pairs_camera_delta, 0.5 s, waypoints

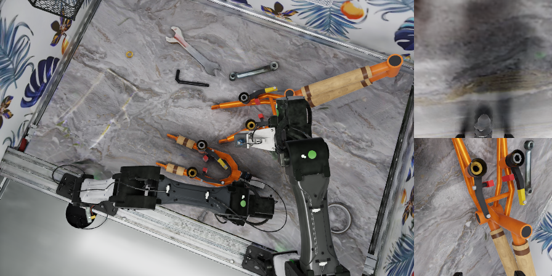R 179 -17 936, 2 -19 98, -8 -98 -19, 40. L 69 222 1144, -2 30 95, 90 42 -11, 30. Camera 1181, 0 -25 -97

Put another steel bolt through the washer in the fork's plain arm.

R: position x=+0 y=+0 z=+0 | L: position x=+0 y=-4 z=-13 rotation rx=+0.0 ry=+0.0 rz=+0.2 grip=-30
